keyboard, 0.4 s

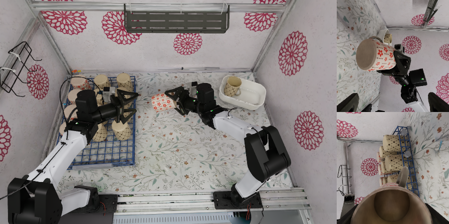R 18 717 511, -80 34 49, 34 94 -10, 81. L -132 647 437, 81 26 52, 21 -97 15, 91. Camera 913, 1 85 52, 100 -1 0

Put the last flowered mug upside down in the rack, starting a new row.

R> a17 r10 s7 k1 e1 j7 x41 L> d7 r8 w3 k2 q2 l5
